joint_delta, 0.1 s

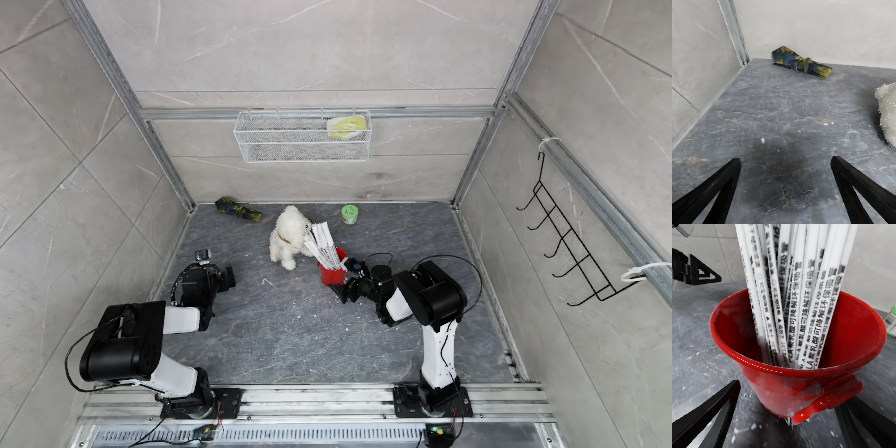R joints 23 115 30 65 -28 -10, 362 -68 45, 58 75 -31, 79 -61 0, 94. L joints 5 88 19 42 -5 -2, 375 352 70, 88 17 -45, 19 -98 0, 94. Camera -122 -55 891, 65 0 -76, 0 -100 -1

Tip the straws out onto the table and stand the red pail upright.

R511514528477528513500
